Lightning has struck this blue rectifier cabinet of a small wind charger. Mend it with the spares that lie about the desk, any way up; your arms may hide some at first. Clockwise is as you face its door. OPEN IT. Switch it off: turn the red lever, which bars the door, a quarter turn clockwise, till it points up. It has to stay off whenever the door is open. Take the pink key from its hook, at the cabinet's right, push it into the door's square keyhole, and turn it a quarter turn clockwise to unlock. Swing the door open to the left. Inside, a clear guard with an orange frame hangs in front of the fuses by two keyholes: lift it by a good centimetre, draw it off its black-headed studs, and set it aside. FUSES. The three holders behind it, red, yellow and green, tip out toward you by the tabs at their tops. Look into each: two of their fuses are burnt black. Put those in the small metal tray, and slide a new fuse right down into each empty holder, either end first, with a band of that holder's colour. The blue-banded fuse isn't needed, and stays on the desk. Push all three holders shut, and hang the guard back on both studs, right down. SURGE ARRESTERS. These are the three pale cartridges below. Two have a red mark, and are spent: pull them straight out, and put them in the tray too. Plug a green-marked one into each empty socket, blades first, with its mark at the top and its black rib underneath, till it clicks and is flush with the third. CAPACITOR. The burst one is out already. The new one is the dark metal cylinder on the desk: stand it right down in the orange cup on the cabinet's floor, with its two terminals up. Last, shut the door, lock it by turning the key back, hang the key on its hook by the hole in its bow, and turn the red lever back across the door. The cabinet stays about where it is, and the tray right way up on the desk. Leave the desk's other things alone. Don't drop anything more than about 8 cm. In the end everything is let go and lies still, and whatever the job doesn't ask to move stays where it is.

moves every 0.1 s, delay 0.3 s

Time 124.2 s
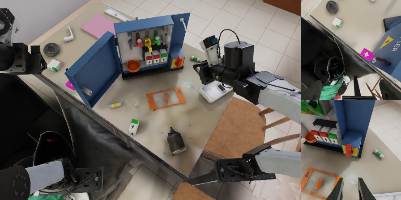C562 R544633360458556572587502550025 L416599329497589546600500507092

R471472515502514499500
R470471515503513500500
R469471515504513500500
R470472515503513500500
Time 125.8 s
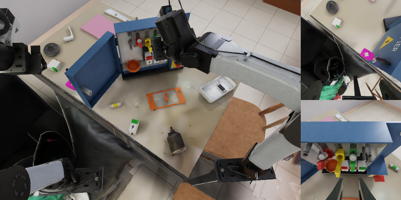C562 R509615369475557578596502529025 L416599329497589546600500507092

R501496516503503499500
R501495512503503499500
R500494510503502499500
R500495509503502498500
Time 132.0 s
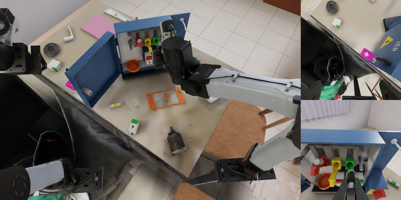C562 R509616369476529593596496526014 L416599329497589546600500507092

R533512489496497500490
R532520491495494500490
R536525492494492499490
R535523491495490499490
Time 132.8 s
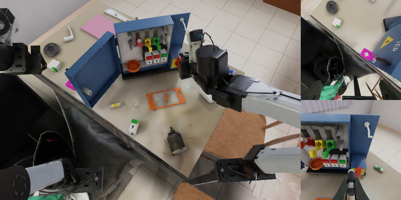C562 R531620361473536589595498530014 L416599329497589546600500507092

R528525488495487498490
R528525487495486498490
R527525487495486499490
R526526486495486499490
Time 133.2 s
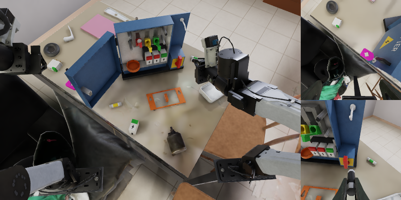C562 R544627360469541586594498535014 L416599329497589546600500507092

R525527485494485498490
R524527485494485498490
R524526485495485499490
R523528485495484499490
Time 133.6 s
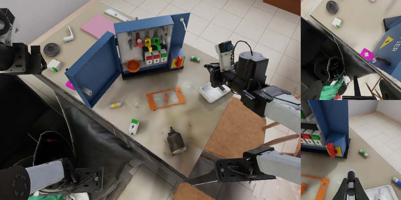C562 R557635360466547582592498540014 L416599329497589546600500507092

R522533484494484499490
R520533484494484499490
R508535485496486500490
R498533487499488501490
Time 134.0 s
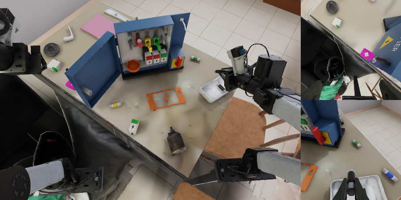C562 R571641359462552577589498546013 L416599329497589546600500507092

R492528487499491502490
R493526487498494502490
R493522489499496502490
R494522489498496503490
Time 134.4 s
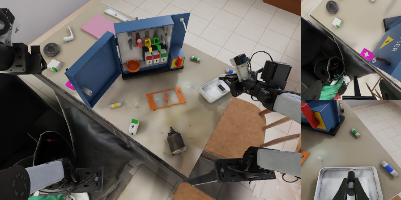C562 R576651358457555571585497553013 L416599329497589546600500507092

R494520489497497503490
R494517489497497503490
R494514489497497502490
R494514489497497502490
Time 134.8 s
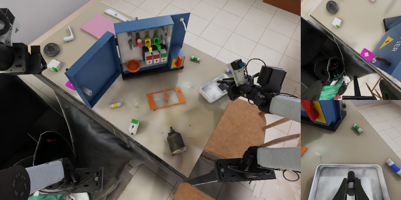C562 R576657358455555571583497555014 L416599329497589546600500507092

R494514489498497502490
R494515489498498503490
R494513489497498503490
R494510488497498503490
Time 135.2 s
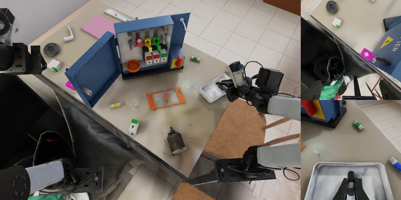C562 R576660358455555570583497555014 L416599329497589546600500507092

R494507489497498503490
R494506489498498503514
R494506490498498503512
R494506489497498503510
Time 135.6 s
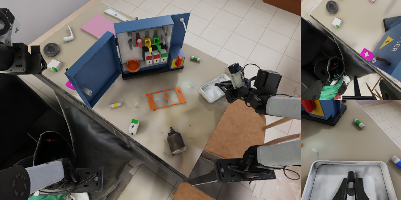C562 R576662358455555570583497555014 L416599329497589546600500507092

R495504492498498502500
R497502495
R498501496
R499500498
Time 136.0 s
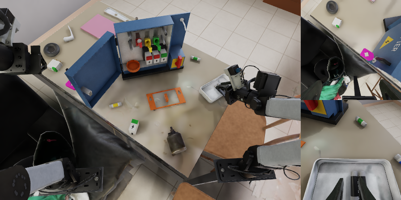C562 R575663357454555570583498556025 L416599329497589546600500507092

hold
hold
hold
hold
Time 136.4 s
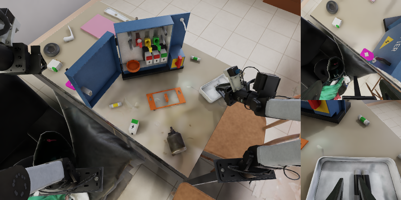C562 R574663355452555568582500557025 L416599329497589546600500507092

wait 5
R500483500
R500467500
R499450516503497498500
R498442533505495495500
R497456544503491493500
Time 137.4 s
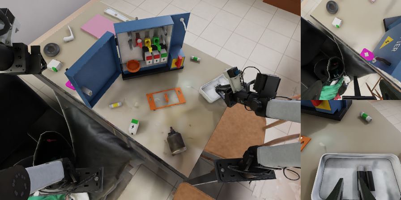C562 R574663352452558566582503557025 L416599329497589546600500507092

R495470548502489490500
R495485550499488489500
R494492549498486488513
R494494551499485487513
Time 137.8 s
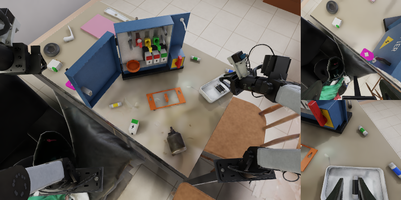C562 R574649360450561562579503561025 L416599329497589546600500507092

R494496547501486488506
R492501546501484488500
R490506546499483488500
R491507540500485489500
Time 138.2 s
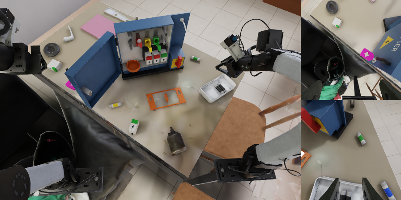C562 R572647374448570549571502571038 L416599329497589546600500507092

R490511536500484490500
R490512532500485491500
R490514532501485491500
R492512523501488493500
